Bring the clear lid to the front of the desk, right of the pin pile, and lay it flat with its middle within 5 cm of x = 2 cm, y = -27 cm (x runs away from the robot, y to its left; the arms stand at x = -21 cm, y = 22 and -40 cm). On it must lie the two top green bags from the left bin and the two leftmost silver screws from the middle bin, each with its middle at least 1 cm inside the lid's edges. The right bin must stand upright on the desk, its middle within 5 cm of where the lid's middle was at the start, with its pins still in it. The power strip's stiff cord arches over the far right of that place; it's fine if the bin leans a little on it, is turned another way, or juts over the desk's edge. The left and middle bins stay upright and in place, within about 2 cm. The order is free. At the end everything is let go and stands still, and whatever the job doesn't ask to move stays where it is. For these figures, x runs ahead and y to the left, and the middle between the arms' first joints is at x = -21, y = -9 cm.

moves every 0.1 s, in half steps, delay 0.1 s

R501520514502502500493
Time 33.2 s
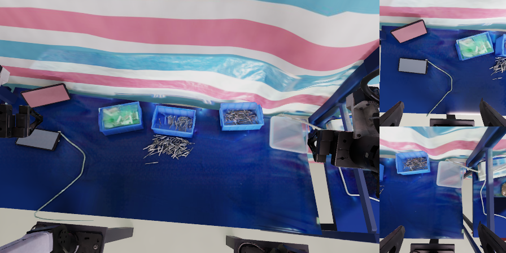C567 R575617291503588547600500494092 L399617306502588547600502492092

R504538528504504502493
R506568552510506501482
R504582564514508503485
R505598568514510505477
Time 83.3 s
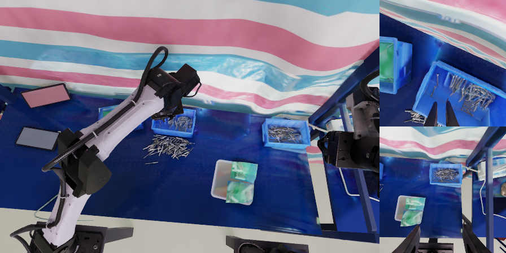C567 R575617290503589546600499495051 L474672336480594528595512528009

L478496507507492508500
L478496507507492508500
L478496507507494508500
L478496507507494508500
L478496507507494508500
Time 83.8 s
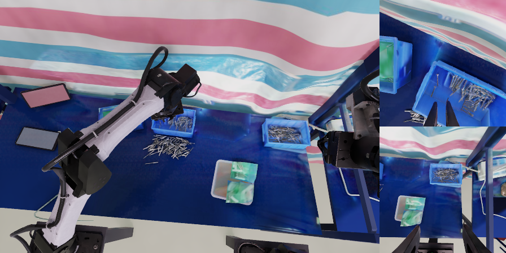C567 R575617290503589546600499495051 L474672336480594527595512528009

L478494507507494508500
L478494507507494508500
L478494507507494508500
L478492507507494508500
L478494507507494508500
L482492507506494506500
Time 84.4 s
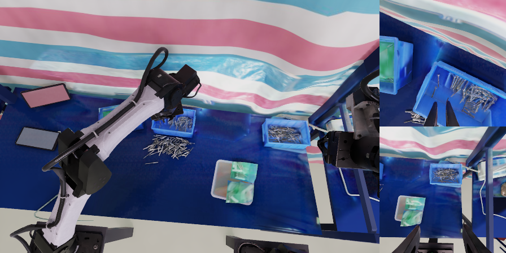C567 R575617290503589546600499495051 L474672336479594528595513529009

L482492507504494506500
L484490507504494506500
L484490507504496506500
L487490509506496504500
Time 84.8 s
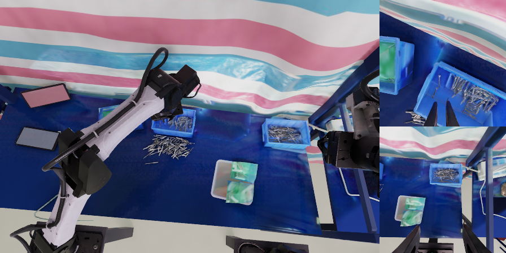C567 R575617290503589546600499495051 L473673336478594528595513529009

L489488511506496504500
L487488509506496504500
L487488509506496504500
L486488507506496504500
L487488509506496504500
L482508507506496506500
L478526507508496505500
L472540502507496508500
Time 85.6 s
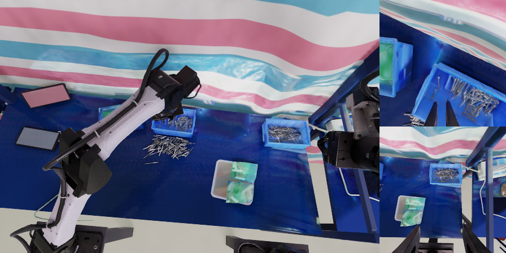C567 R575617290503589546600499495051 L473675337478593528595513529009

L470532500509496507500
L472514504512496505500
L474502506512496505500
L480486507512496503500
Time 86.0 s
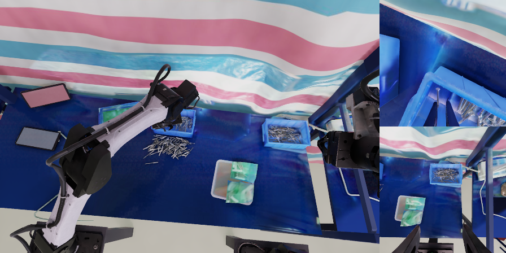C567 R575617290503589546600499495051 L471689336474593527594517529009

L485480511512496501500
L485488509510496501500
L484496507508496501500
L484496505506496502500
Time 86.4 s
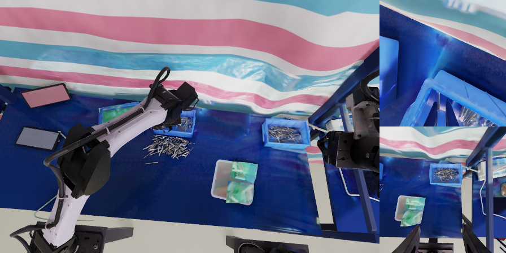C567 R575617290503589546600499495051 L470689336474592530594516530009

L484496503504496502500
L486496501
L486496501
L486496501
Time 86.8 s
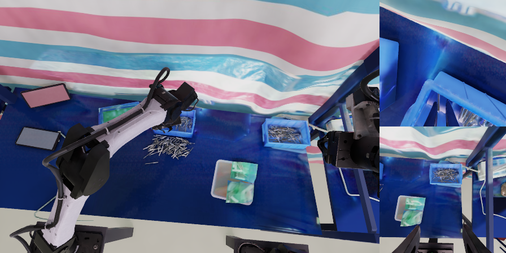C567 R575617290503589546600499495051 L470689337475592531594516530009

L486496501
L486496501
L486496501
L486486501
L486478501498496502500
L488470501498496500500
L492462507498496498500
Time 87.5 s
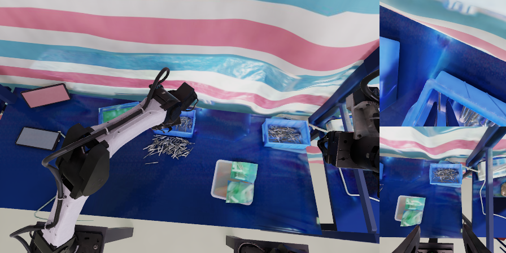C567 R575617290503589546600499495051 L470689336474592530594517530009

L499462514502496494500
L503466520505496492500
L503476514504496494500
L503478514504496496500
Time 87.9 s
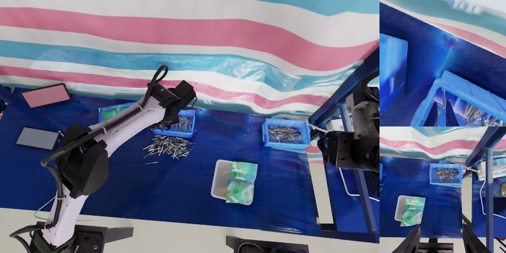C567 R575617290503589546600499495051 L469687336473592528594518530009

L503476514506496496500
L503480514506496496500
L501482512504496496500
L499482510
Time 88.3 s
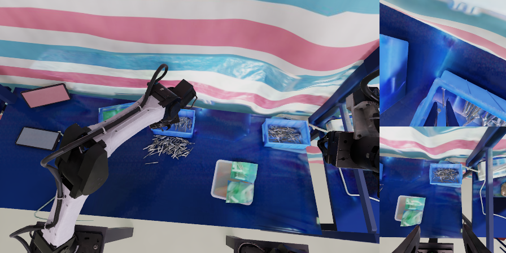C567 R575617290503589546600499495051 L469687336474592528594518530009

L501482512504498496500
L501482512504498496500
L499482510
L499482510
L499482510
L499482510
L499482510
L499482510
L499482510
L499482510
L499482510
L501482510
L503484508
L502488506
L502490502
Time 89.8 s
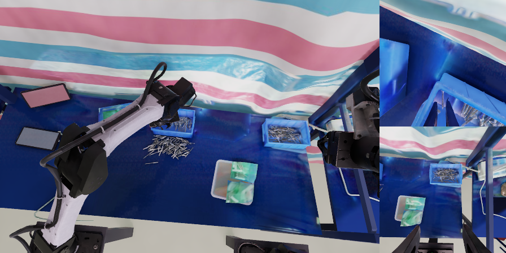C567 R575617290503589546600499495051 L469686337474592529594516531009

L500490502
L500492502
L500492502
L500500502
L500508500
L498518498
L498526496
L491526491
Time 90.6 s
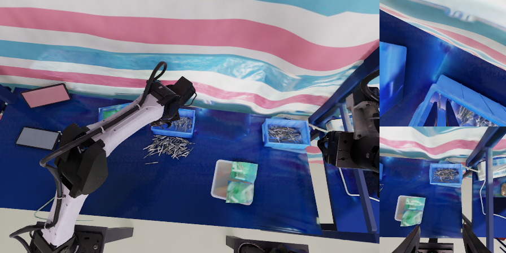C567 R575617290503589546600499495051 L470686338476592530594514532009

L489522489
L491518489
L491516491
L491516491
L491516491
L491516491
L491516491
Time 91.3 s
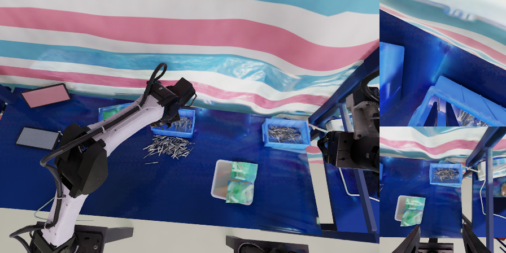C567 R575617290503589546600499495051 L470687338476592530594514531009

L493512492
L496506494
L498504498
hold
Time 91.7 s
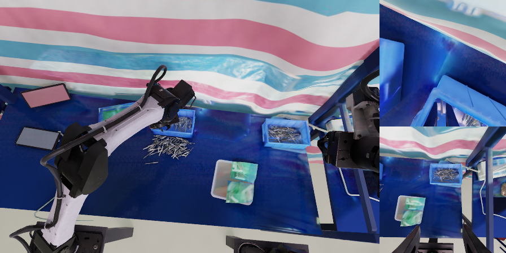C567 R575617290503589546600499495051 L469689337475592529594516531009

hold
hold
L496512494498500502500
L493526490494500504500
L493524490494500504500
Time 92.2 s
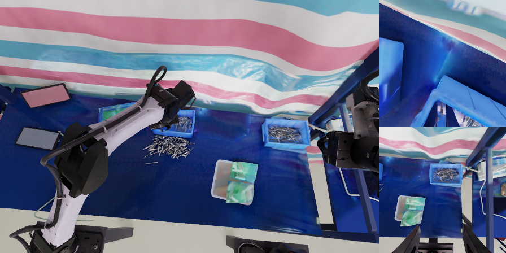C567 R575617290503589546600499495051 L469689337475592529594516531009

L493522490494500504500
L493522490494500504492
L493522490494500504492
L493520490494500504500
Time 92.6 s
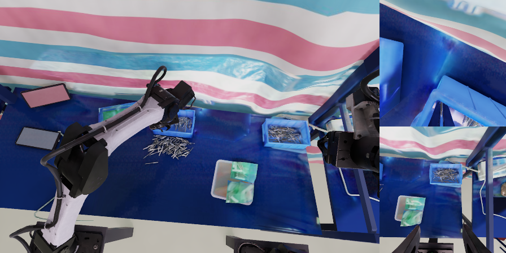C567 R575617290503589546600499495051 L469690337475592529594516531002

L493522490494500504500
L493520490494500504500
L493520490494500504499
L493520490494500504499
L493520490494500504499
L493520490494500504499
L493520490496500504499
L493520492496500504499
L493520490496500504499
L493520490494500504499
L500504498496500502499
L504488504498500502499
L513470513502500500499
L519454521506500496499
L522424525508500493499
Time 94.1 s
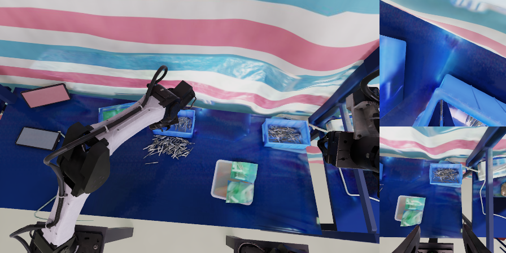C567 R575617290503589546600499495051 L468689336472592526593520531002

L524396526511500491499
L526370528513500489499
L522362525513500489499
L533382512513512489499
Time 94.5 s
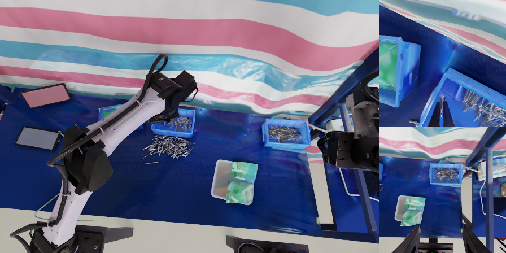C567 R575617290503589546600499495051 L468677337471593524593521530002

L542408497513524487499
L554442470507546489499
L566450445505566490499
L577444427505580490499
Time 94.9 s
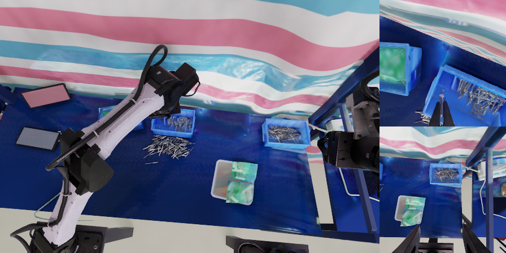C567 R575617290503589546600499495051 L472671336476593528596519521002

L579438422505584490499
L577444425503586490499
L573452427503586492499
L575460425503586492499
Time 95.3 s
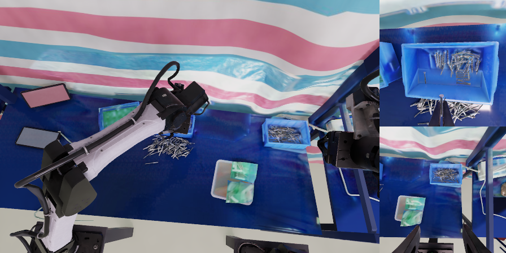C567 R575617290503589546600499495051 L483671324491594533597516482002

L577460425503588490499
L579460422503588490499
L581462420503588488499
L586466414503588488499
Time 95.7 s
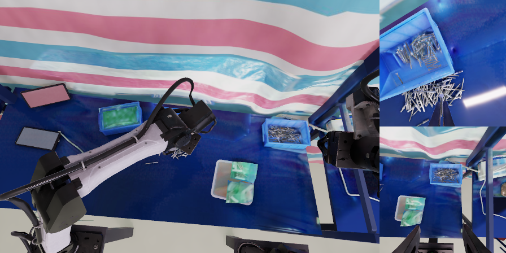C567 R575617290503589546600499495051 L493673312506595531582513444002

L592470408503588486499
L594474405503588486499
L594476403503588486499
L594480403501588486499
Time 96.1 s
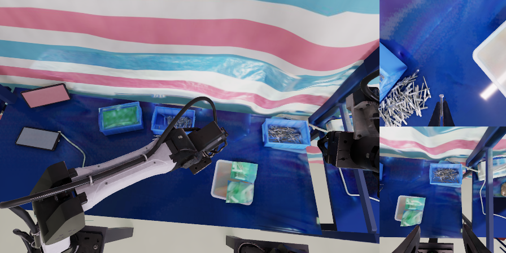C567 R575617290503589546600499495051 L505677298519595523552510415002

L596490403501588486499
L586504412499582488499
L579516420499578488499
L562508446501556488499
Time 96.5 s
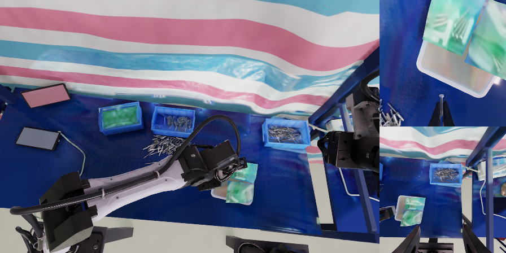C567 R575617290503589546600499495051 L516682285528595511515507401002

L552496464501536486499
L539494479503520488499
L533500484501512488499
L525508484501510492499
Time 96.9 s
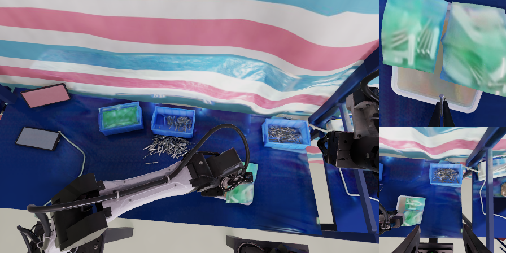C567 R575617290503589546600499495051 L521686281532595506500507400002

L519514483500508494499
L517504485500508494499
L515496485500508494499
L513494483500508496499
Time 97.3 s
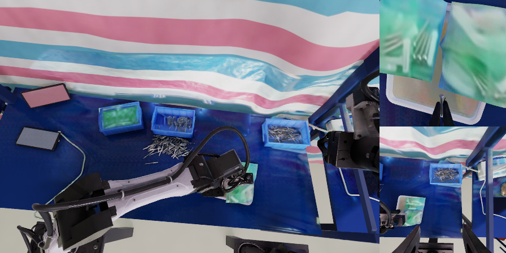C567 R575617290503589546600499495051 L522689281533594507499507400002

L513494483500508496499
L513494483500508496499
L513494483500508496499
L511496483500508496499
L513494483500508496499
L509496483500506498499
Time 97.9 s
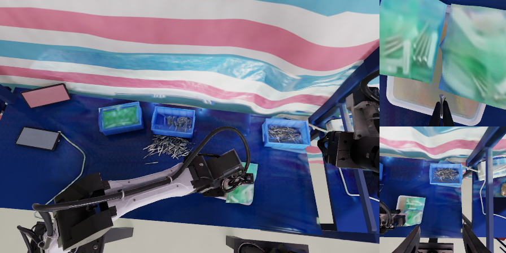C567 R575617290503589546600499495051 L522689281534594507499508400002

L509494483500506498499
L509494483498506498517
L509494483498506498517
L509494485500506496511
L509494483498506498500
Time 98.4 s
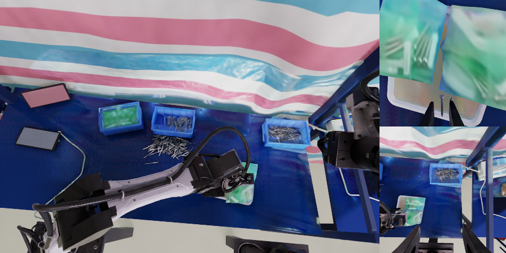C567 R575617290503589546600499495051 L522689281534594507499508400017

L509494483498506498500
L509494483498506498500
L509470483499506492500
L509446483501506488500
L511412483503506486505
L515380487503506484505
L514358505503494484500
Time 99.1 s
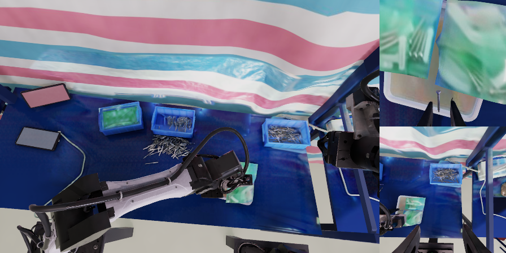C567 R575617290503589546600499495051 L520688279532595506498507400020

L518340527505484482500
L500354552503460484500
L479374572501440490500
L458394591500426496500
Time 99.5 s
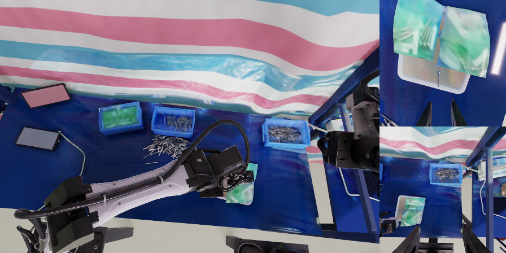C567 R575617290503589546600499495051 L517677280527596504506503400021

L451402600502418498500
L451412600504416498500
L448424596502416500500
L446438594502416504500
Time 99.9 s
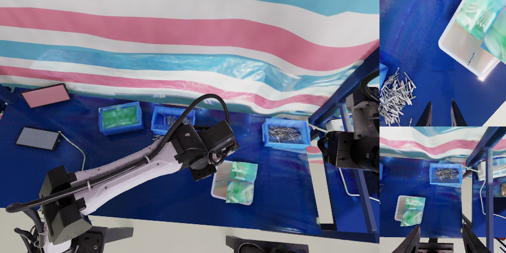C567 R575617290503589546600499495051 L505669292516598508543501410021

L442454594500418506500
L431464603500418506500
L418468614504420506500
L406472623506418506500
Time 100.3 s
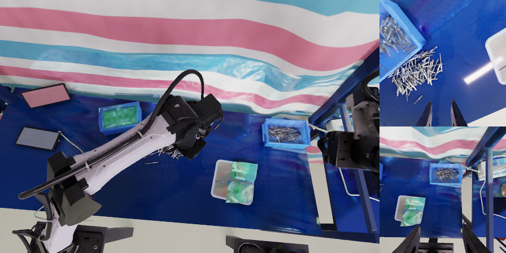C567 R575617290503589546600499495051 L493666305503600507576502435021

L398480623507420508500
L404490617508422505490
L411498610512424503489
L443510582510448503494
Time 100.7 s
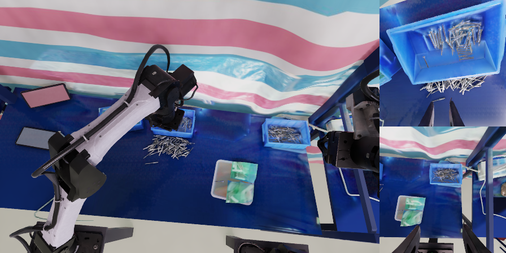C567 R575617290503589546600499495051 L476669323493600503595507471014

L472518558506470504500
L494506534508486501500
L503490522510494499500
L505470518512496497500
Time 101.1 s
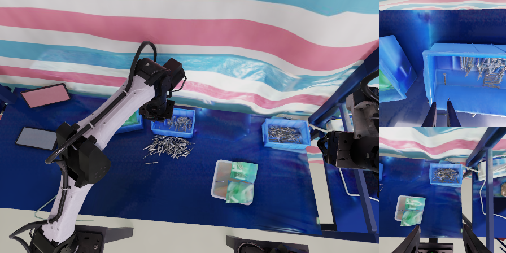C567 R575617290503589546600499495051 L469676330489599499599510487011

L505468516512498497500
L505468518514498497500
L505470518512498497500
L503470516512498497500
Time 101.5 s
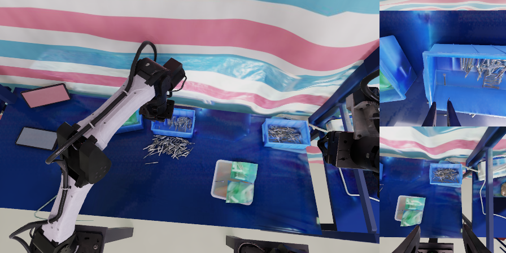C567 R575617290503589546600499495051 L469675330490599499599510488011

L505470518512498497500
L505470514512498497500
L505470516512498497500
L503470514512498499500
L503470514512498499500
L503470516512498497500
L503470516512498497500
L503470514512498497500
L503470514512498499500
L503470514510498499500
L503470514512498499500
L505470518512498497500
L503472516512498497500
L503472516512498497500
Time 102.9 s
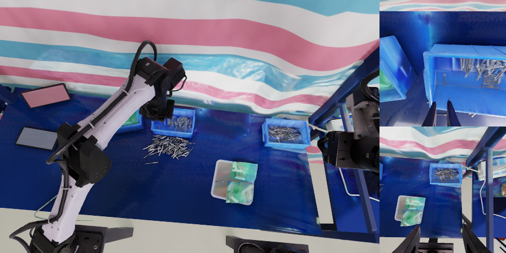C567 R575617290503589546600499495051 L469675331490599499599510488011

L503472514512498497500
L503472514510498497500
L503472512510498499500
L503472512510500499500
L505472514512500497500
L503490512510498499500
L498508506504498502500
L494524500500498502500
L496532498500498502500
L496532496498498502500
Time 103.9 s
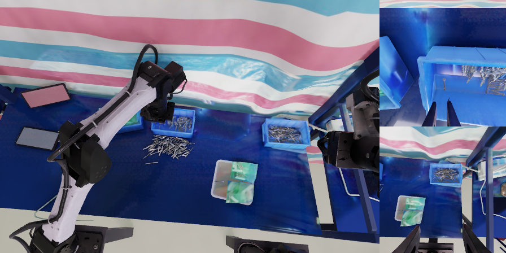C567 R575617290503589546600499495051 L469680330488599498599511488011

L498526498
L502518504
L502512502
L504504506
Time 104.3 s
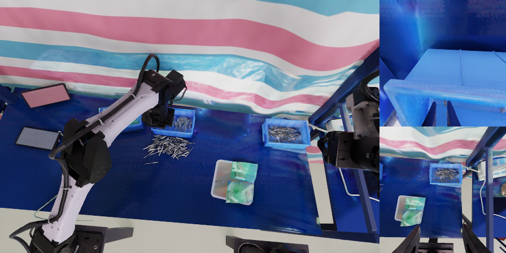C567 R575617290503589546600499495051 L468688329486599495598513488011

L506502506
L506496506
L504494506
L504494506
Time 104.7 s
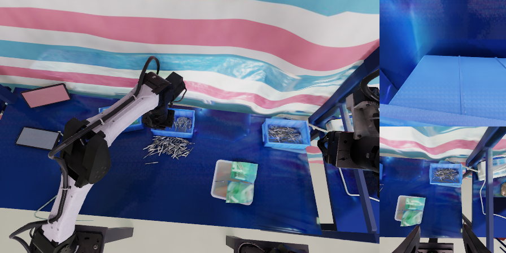C567 R575617290503589546600499495051 L468690329487599496598513488011

L504494506
L504494506
L506494506
L506494506
L504494506
L504494506504498500489
L504494506504498500489
L502494506
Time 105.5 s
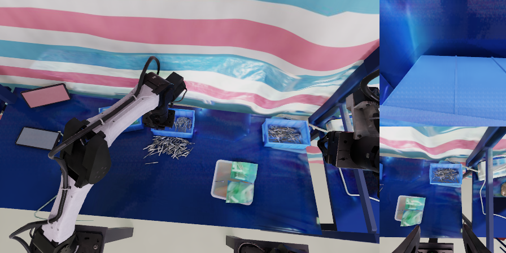C567 R575617290503589546600499495051 L469690328488599496599512488003

L501494508
L501494508
L501494508
L502494506
L502494506
L501494508
L501494508
L501494508
L500494506
L500494506
L500494506
L501494508
L501494508
L501494508
L501494508
L501494508
L501494508
L501494508
L501494508
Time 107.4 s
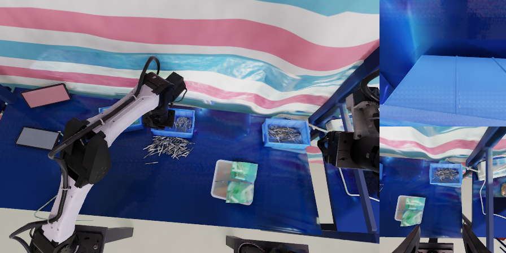C567 R575617290503589546600499495051 L469690328488599496599512489003

L501494508
L501494508
L500494506
L502494506
L502494504
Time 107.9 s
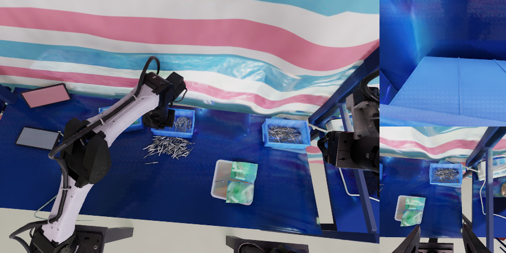C567 R575617290503589546600499495051 L468690329487599496599513489003

L502494504
L502494502
L502494502
L509478507
L515462513
L517436517506500494498
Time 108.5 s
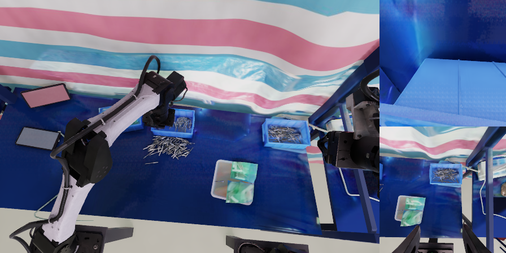C567 R575617290503589546600499495051 L468689330486599496598514489003

L517420517511500489498
L513396513515500485498
L511378507519500483498
L524376496523512480498
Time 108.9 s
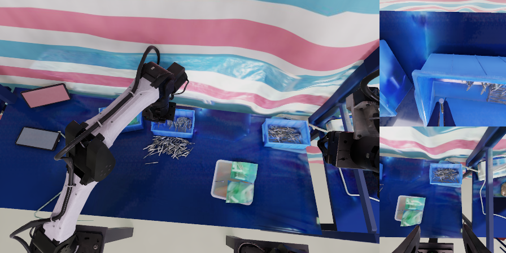C567 R575617290503589546600499495051 L470680331487599499599513489003

L537372485525522478498
L560398462515546483498
L578438441505566490498
L591470430500578494498
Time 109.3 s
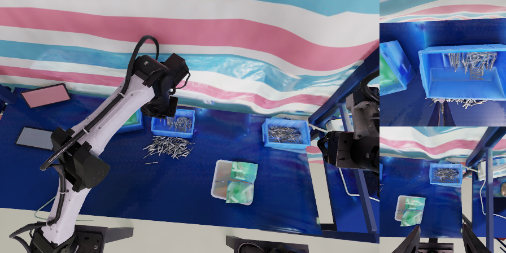C567 R575617290503589546600499495051 L475668329494600508598508479003

L593478427499584492498
L593482429499584490498
L591488428497586488498
L593498424499586486498
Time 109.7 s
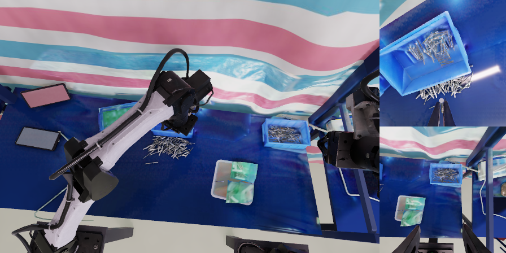C567 R575617290503589546600499495051 L489667319497599510582508443003

L597506419501586484498
L596512407499586486498
L602502403501588482498
L606502403503588480498
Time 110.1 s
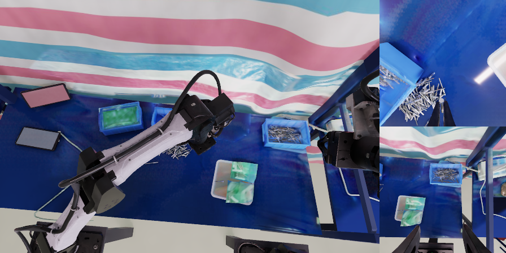C567 R575617290503589546600499495051 L506674308505599511552507415003

L603510401501588480498
L590516410501582482498
L577530419499578486498
L546540439496556494498
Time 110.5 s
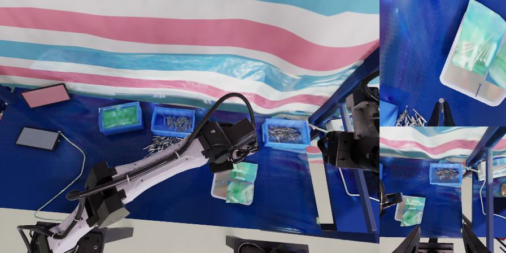C567 R575617290503589546600499495051 L523676296520597511514509401003

L525544454494536498498
L510542469492522501498
L504538476492514499498
L504538476492510499498
